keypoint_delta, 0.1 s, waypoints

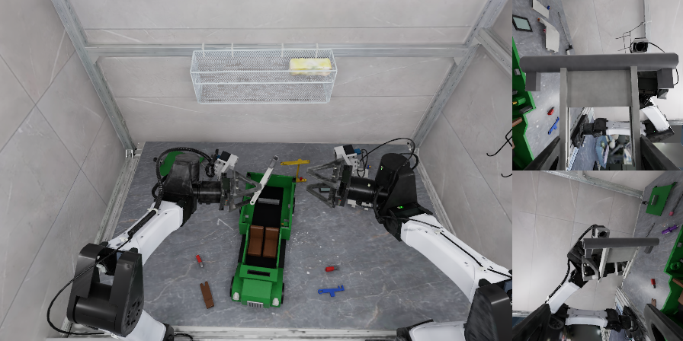R 133 583 443, -95 8 29, 13 98 17, 89. L -8 637 445, 98 17 10, 18 -96 -20, 70. Camera 899, 0 78 63, 100 0 0

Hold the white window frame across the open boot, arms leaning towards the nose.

R494490501504493491492484492 L538477485488493490522417477
